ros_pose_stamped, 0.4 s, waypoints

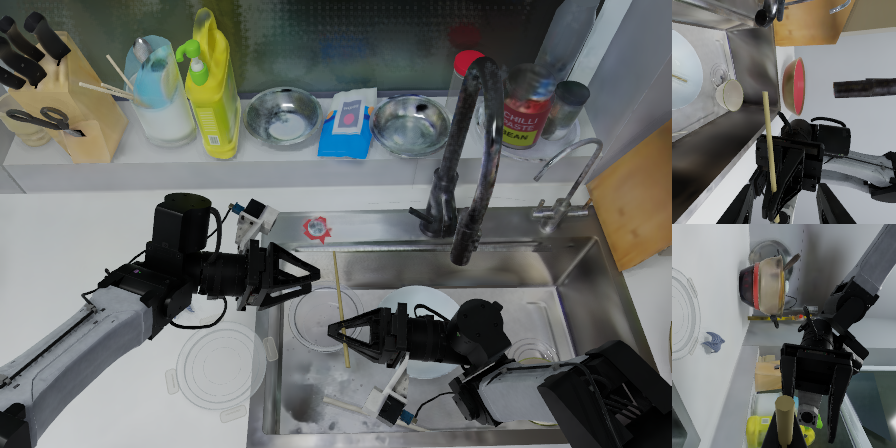R 265 -1 179, 8 100 5, -7 -5 100, 4. L 326 40 210, 7 -95 -30, -6 -30 95, 44. Camera -1 0 858, 54 0 -84, 0 -100 0
right_pose: {position: {x: 0.2651, y: -0.0009, z: 0.1789}, orientation: {x: 0.008, y: 0.688, z: 0.724, w: 0.053}}
right_gripper: {position: 0.0038}
left_pose: {position: {x: 0.3265, y: 0.0404, z: 0.2104}, orientation: {x: 0.806, y: -0.003, z: 0.044, w: 0.590}}
left_gripper: {position: 0.0441}

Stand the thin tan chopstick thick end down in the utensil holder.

right_pose: {position: {x: 0.2650, y: -0.0009, z: 0.1791}, orientation: {x: 0.008, y: 0.688, z: 0.724, w: 0.053}}
right_gripper: {position: 0.0000}
left_pose: {position: {x: 0.3337, y: -0.0058, z: 0.1847}, orientation: {x: 0.811, y: 0.007, z: 0.043, w: 0.584}}
left_gripper: {position: 0.0440}
